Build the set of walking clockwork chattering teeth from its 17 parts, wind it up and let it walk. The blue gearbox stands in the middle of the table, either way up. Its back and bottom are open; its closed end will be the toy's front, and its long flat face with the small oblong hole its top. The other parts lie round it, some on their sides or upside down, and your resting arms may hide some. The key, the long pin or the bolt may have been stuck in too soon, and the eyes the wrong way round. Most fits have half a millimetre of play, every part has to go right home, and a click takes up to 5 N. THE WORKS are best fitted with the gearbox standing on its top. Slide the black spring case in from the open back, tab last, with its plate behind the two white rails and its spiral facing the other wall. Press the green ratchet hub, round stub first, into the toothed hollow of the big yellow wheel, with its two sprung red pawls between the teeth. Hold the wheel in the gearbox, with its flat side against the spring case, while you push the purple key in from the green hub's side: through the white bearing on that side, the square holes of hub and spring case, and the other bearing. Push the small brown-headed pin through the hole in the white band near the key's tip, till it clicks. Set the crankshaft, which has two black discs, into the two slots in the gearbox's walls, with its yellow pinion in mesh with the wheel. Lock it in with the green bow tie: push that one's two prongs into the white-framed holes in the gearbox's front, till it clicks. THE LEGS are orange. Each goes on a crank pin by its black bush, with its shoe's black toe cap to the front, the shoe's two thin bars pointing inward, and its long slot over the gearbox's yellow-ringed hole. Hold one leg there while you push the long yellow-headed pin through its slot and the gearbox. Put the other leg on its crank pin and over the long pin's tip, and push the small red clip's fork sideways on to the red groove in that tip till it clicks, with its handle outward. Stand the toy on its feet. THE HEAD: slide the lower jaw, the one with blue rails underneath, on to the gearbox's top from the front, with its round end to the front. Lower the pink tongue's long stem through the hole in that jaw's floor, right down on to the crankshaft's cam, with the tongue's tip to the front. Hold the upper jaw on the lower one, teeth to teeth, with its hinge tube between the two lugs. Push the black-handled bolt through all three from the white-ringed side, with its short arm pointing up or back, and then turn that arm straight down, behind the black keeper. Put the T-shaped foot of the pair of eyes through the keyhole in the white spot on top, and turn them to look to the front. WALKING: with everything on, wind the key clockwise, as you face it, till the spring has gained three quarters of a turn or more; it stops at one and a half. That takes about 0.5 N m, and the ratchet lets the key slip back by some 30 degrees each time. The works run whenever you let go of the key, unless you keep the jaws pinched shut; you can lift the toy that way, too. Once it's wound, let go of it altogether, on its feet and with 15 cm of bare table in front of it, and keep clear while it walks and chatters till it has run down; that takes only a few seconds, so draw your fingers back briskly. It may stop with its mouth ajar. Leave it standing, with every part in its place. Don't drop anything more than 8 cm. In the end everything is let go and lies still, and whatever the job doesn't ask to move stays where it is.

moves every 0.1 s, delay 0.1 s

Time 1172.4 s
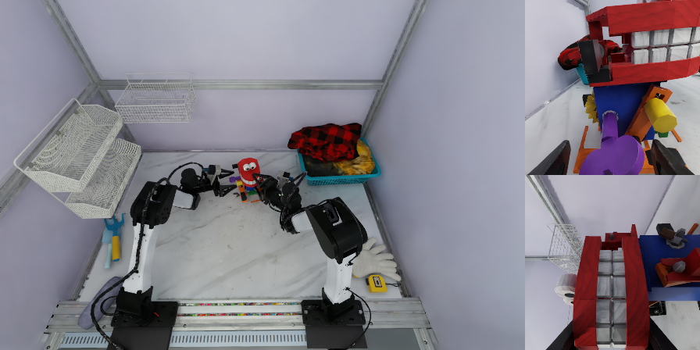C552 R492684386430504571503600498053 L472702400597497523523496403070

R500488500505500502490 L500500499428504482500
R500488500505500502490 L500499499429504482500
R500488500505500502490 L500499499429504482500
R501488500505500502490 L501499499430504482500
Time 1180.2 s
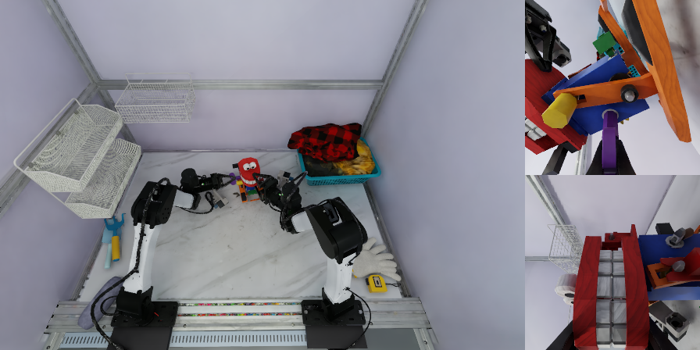C552 R492684386430503571502600497053 L472702401597496524491587549008

R501489500505500502490 L501501496498502500493
R500489500505500502490 L500500496
R500489499505500502490 L500500496
R500489499505500502490 L500501496
R501489500505500502490 L501501496
R501489500505500502490 L501500496
R500488499505500502490 L501501497
R500488499506500502490 L500500497
R500488499506500502490 L500499498
R501488500506501502490 L500499498
R501487500506501502490 L501499498
R501487500506501502490 L501499498
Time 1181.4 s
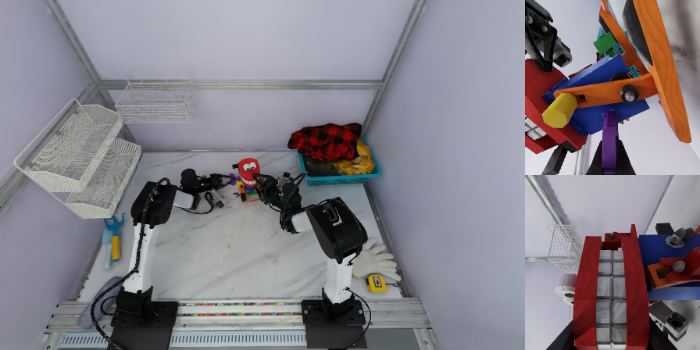C552 R492684386430504571502600497053 L472703401597497524491587548008

R501487500506500502490
R501487500506500502490
R501487500506500502490
R500487500506500502490
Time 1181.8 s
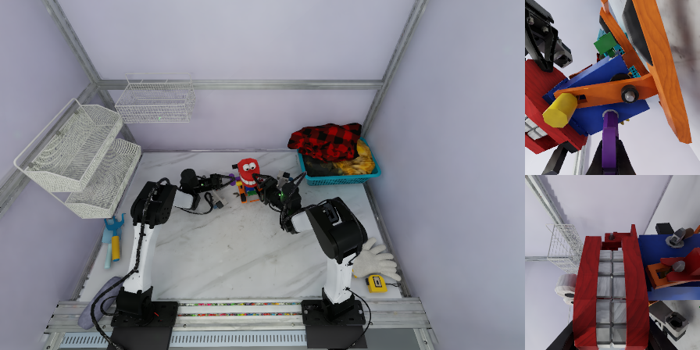C552 R492684386430504571502600496053 L472703401597497523492587548008

R500487500506500502490 L500498500500500500540
R500487500506500502490 L500498500500500500540
R500487500506500502490 L499498504500498500540
R500487500506500502490 L498496511500494500526
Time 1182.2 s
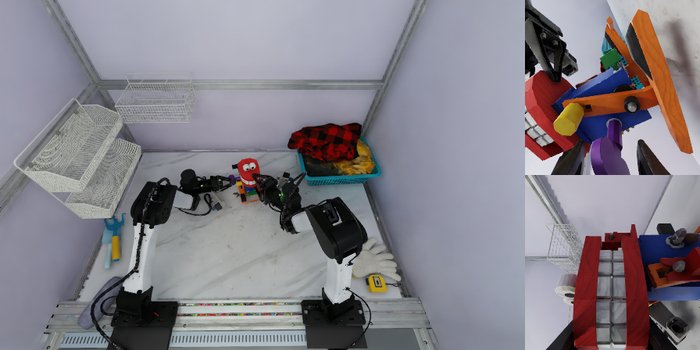C552 R492684386430504571502600496053 L472704398599497517494587548048

R500487500506500502490 L498495513500493499520
R500487500506500502490 L498495513500493499508
R500487500506500502490 L498494512501494499500
R500487500506500502490 L498494510501495499500
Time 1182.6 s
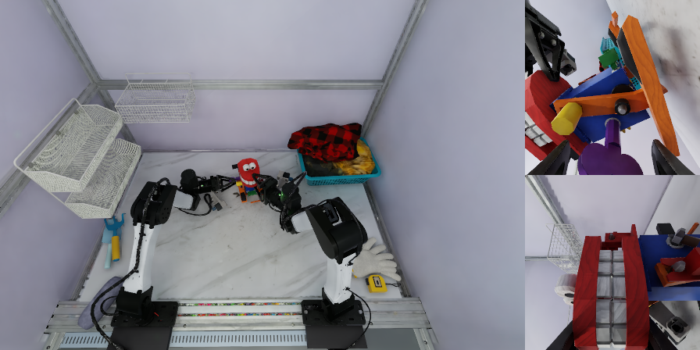C552 R492684386430504571503600497053 L472704398598498519493588548071

R500487500506500502490 L499494507501497499500
R500487500506500502490 L500495504481499495500
R500487500506500503490 L500496502461501490500
R500487500505500503490 L500497500445502487500
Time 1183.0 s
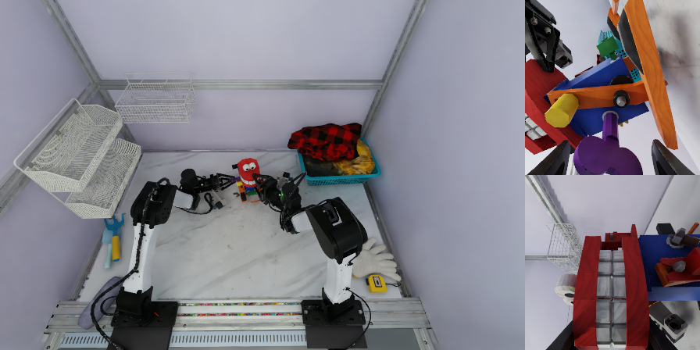C552 R492684386430504571503600497053 L472703400597497522493591541071

R500487500505500503490 L500499500437503485500
R500487500505500503490 L500499499432504484500
R500487500505500503490 L500500499430504483500
R500487500506500503490 L501500499428504483500
